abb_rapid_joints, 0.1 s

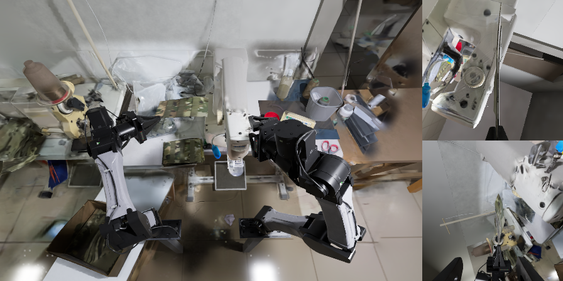R joints 46 59 115 -79 22 104, 173 -137 485, 85 36 -38, -38 -6 -92, 55. L joints 21 67 76 -43 72 -75, 297 176 380, 58 -79 -19, 35 4 93, 2. Camera -192 -28 985, 54 1 -84, -1 -100 -3
T_ROB_R: MoveAbsJ [46.3,58.6,114.8,-79.1,21.8,104.0], vmax, fine, tool0;
T_ROB_R: g_MoveTo 54.7;
T_ROB_L: MoveAbsJ [21.2,67.0,76.0,-43.0,72.2,-74.7], vmax, fine, tool0;
T_ROB_L: g_MoveTo 2.5;

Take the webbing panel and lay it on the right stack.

T_ROB_R: MoveAbsJ [51.3,61.2,116.6,-78.0,28.2,106.7], vmax, fine, tool0;
T_ROB_R: g_MoveTo 54.8;
T_ROB_L: MoveAbsJ [17.3,65.9,82.2,-35.1,70.9,-84.9], vmax, fine, tool0;
T_ROB_L: g_MoveTo 0.0;
